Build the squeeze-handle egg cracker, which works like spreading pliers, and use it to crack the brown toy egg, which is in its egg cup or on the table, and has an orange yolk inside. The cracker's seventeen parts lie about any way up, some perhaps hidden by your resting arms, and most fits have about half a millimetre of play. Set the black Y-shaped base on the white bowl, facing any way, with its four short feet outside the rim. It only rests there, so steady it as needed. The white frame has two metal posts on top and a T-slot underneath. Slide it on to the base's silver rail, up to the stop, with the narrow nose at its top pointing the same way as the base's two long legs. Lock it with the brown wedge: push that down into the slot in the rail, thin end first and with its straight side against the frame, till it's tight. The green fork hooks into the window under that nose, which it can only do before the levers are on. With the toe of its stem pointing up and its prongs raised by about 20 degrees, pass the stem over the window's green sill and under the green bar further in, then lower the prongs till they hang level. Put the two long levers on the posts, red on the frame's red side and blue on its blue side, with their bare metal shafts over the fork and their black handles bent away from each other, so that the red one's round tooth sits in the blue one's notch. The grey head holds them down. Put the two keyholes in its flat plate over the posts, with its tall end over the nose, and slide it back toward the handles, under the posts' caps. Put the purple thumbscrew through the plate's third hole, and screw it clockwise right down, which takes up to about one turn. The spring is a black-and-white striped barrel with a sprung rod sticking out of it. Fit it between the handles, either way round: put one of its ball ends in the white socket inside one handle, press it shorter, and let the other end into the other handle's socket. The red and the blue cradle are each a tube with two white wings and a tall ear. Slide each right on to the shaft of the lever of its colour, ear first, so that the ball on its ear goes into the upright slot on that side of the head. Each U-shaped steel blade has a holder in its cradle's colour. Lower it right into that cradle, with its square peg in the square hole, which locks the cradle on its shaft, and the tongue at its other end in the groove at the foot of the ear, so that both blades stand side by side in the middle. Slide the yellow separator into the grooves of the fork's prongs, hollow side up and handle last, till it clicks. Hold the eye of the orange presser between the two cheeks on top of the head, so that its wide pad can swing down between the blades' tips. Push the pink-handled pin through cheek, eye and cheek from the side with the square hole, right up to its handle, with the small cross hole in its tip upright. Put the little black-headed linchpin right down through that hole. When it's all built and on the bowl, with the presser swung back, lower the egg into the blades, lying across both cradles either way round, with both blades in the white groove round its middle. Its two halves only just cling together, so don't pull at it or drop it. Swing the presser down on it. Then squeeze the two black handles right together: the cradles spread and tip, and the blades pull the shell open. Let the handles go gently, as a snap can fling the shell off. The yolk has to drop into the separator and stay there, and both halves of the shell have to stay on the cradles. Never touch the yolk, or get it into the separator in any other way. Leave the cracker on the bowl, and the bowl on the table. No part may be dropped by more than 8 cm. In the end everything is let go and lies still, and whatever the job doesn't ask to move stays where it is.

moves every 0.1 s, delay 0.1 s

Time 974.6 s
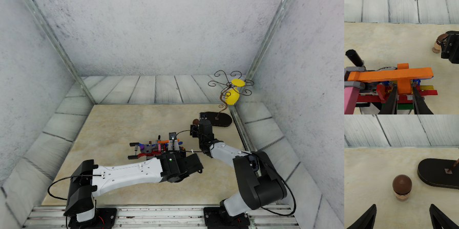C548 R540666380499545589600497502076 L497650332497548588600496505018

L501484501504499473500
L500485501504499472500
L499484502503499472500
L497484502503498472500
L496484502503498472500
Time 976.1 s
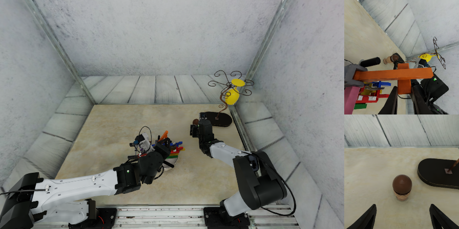C548 R540666380499545589600497502076 L493636332537519591545411501018

L488493501502499471500
L487494500502499471500
L486495500502499472500
L487496500502499474500
L489497500502499479500
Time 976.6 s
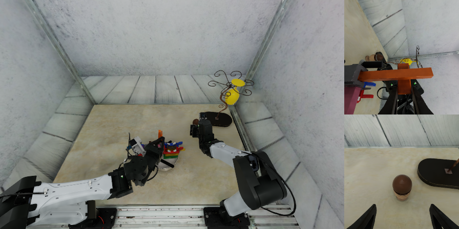C548 R540666380499545589600497502076 L489634331540503592512401498018

L490498500501499481500
L490499500501500482500
L492499501501500485500
L491500501501500485500
L491500500502499484500
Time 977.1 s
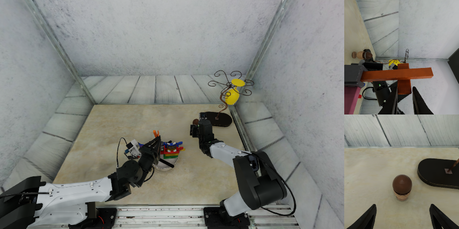C548 R540666380499545589600497502076 L485633331539493592490401497018

L493502500501499488500
L496502501501499492500
L498501501500499495500
L498502501500499497500
L498502501
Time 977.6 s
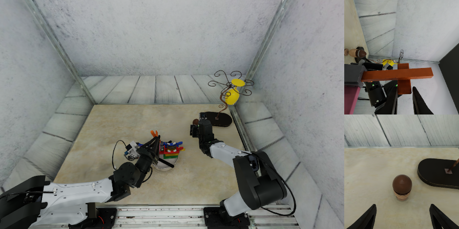C548 R540666380499545589600497502076 L484632331538488592480402496018

L499502501
L499502501
L499502501
L499502501
L499502501
L499502501
L499502501
L499502501
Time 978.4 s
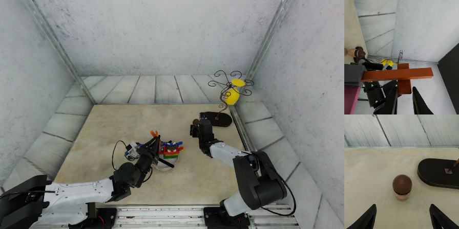C548 R540666380499545589600497502076 L484632331538487592478403496018

L499502501
hold
hold
hold
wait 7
L500502500500500501514
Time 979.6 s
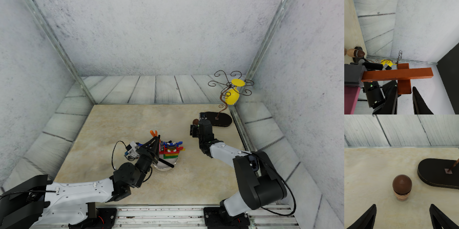C548 R540666380499545589600497502076 L484632331537487592477403496018

L500501500500500501510
hold
L502502498
L502502498
L502502498
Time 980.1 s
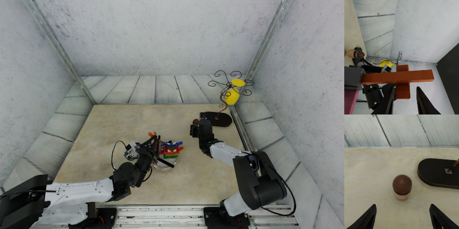C548 R540666380499545589600497502076 L483632332537487592477403495028

L502502498
L502502498
L502502498
L502502498
L502502498
L502502499
L501502499
L501502500
L501502499
L501502500
L501502500
L501502500
L501502499
L501502499
L501502500
L501502500
L501502500
hold
R500510510
R500518519
R500517519
R500508523
R498495526506499502500
R497490526507499502500
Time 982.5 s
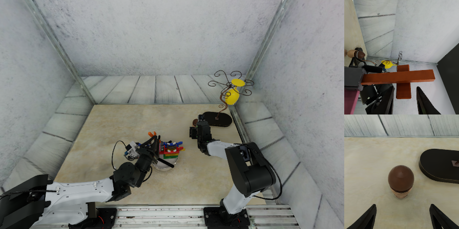C548 R541676383500550586600497502076 L483633332537487592478403495028

R497493523506499501500
R498496520505499501500
R499496519504499500500
R499496518504499500500
R499494514504499500500
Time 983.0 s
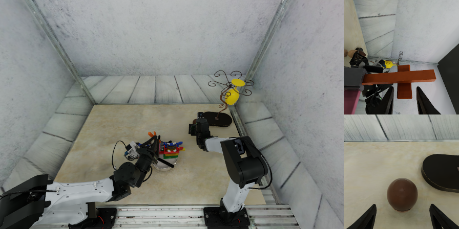C548 R540677389500548587600497502076 L483633332537487592478403496028

R499494514504499501500
R499495514504499501500
R499495515504500500500
R499495514504499500500
R499494511504499500500
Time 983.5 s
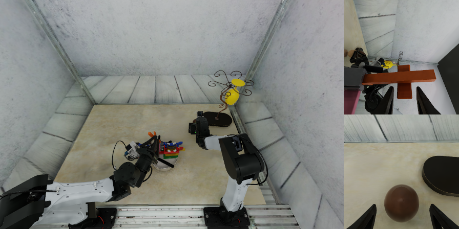C548 R541679392500548588600497502076 L483633332537487592478403496028

R499493509504499500500
R499492508504500501500
R499492508503500501500
R499493508503500501500
R499493507503499501500
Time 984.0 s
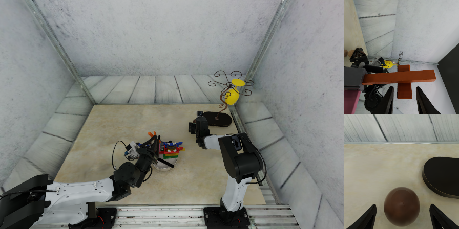C548 R541678393500547588600497502076 L483633332537487592478403496028

R499495506
R499495506
R499495506
R499495506
R500495506
R499495506
R500495505
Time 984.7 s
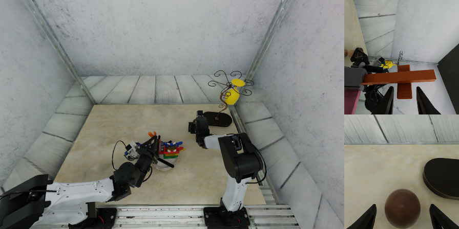C548 R540678394499547588600498502076 L483633332537487592478403496028

R500495505
R499495505
R500495505
R500495505
R500495505
R500495505
R500495505
R499495504
R499497502
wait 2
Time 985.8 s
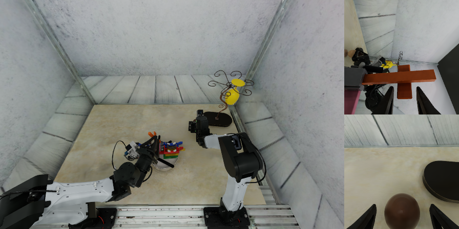C548 R540677395499545589600498502076 L483633332537487592478403496028

hold
hold
R500503501500500499494
R500506503500500499494
R500506503
R499503502
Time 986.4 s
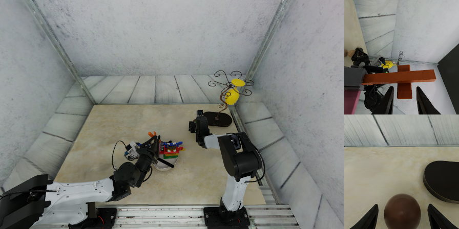C548 R540678395499545589600497502071 L483633332537487592478403496028

R499499502
R499497502
R499497501
hold
hold
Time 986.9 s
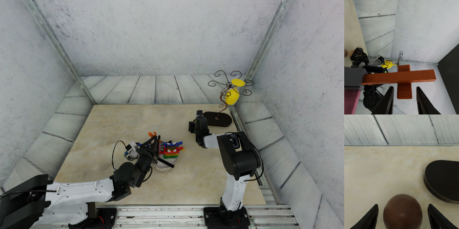C548 R540679396499545589600497503071 L483633332537487592478403496028

hold
R499499500500500500487
R500499500500500500487
R500499501500500500486
R500499500500500500492
hold
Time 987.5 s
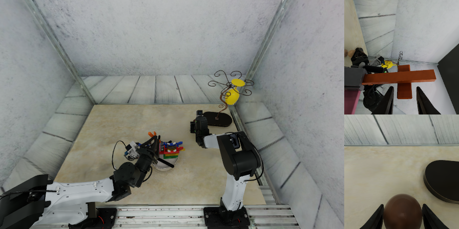C548 R540679396499545589600497503053 L483633332537487592478403496028

hold
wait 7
R500500500500500500493
R500500500500500500493
hold
hold
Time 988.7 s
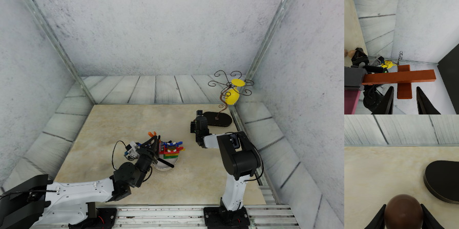C548 R540679396499545589600497503047 L483633332537487592478403496028

hold
R500499500500500500506
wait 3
R500497500
R500494500
R500489500
R500484500
R500478499
R500472499
R500466500
R500465500
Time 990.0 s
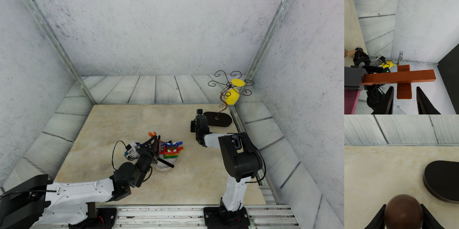C548 R540676396499547588600497503047 L483633332537487592478403496028

R500473500
R500482499
R500489499
R500491499
R500489499
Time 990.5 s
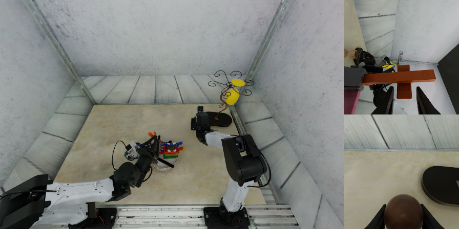C548 R540671396499547588600497503047 L483633332537487592478403496028

R500488500
R500488500
R500487500
R500487500
R500488500
R500487500
R500487500
R500487500
R500487500
R500487500
R500488501
R500491501
R500496501
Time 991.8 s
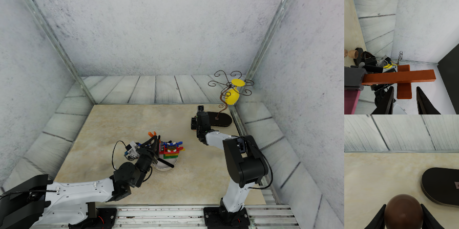C548 R540669396499546589600497503047 L483633332537487592478403496028

hold
hold
R511500490495499486500 L495502488
R522500480490498472500 L490503476
R533502471484497461500 L485505466
R539506467480496456500 L478505463
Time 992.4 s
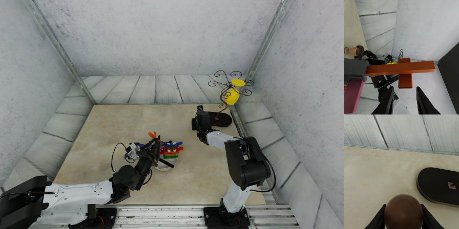C548 R542668393503549587599484506047 L484633327539488591478403496028

R542516464475494454500 L481504477
R544523462471492453500 L486504490500497500500
R542525460468489455500 L491505499500497501500
R539523459466486457500 L493506500
R533522458464482460500 L494506500
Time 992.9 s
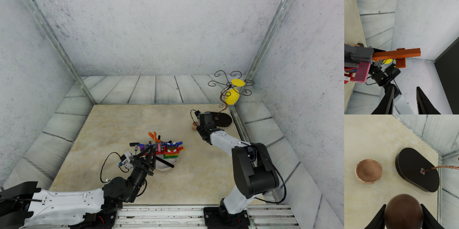C548 R554672381523565572577442528047 L480632320538486592476403495028

R529521457462480463500 L495507499
R524521455461478467500 L495507499
R520521452459476470500 L495507499
R515521449458473474500 L495507499
R511520446457472477500 L496507499
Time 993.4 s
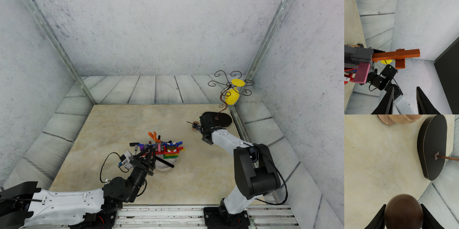C548 R561679367534580549539440570047 L480632320537486592476403495028

R506519443456470480500 L496507499
R502517440455469483500 L496505499
R497513437454467487500 L497503499
R492511433453466490500 L497503499
R495509447464475494500 L497503500
